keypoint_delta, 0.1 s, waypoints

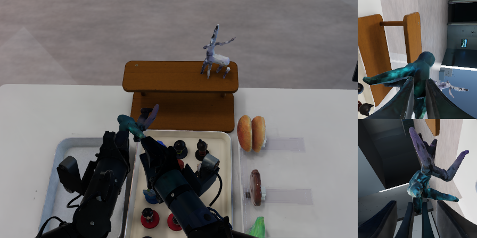R -89 628 316, -54 11 84, -17 96 -23, 38. L -142 626 342, 12 32 94, 7 -95 31, 12. Camera 866, -4 85 53, 100 4 0

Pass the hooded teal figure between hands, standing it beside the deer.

R479502532499507498500498499 L500499500500512496502490503
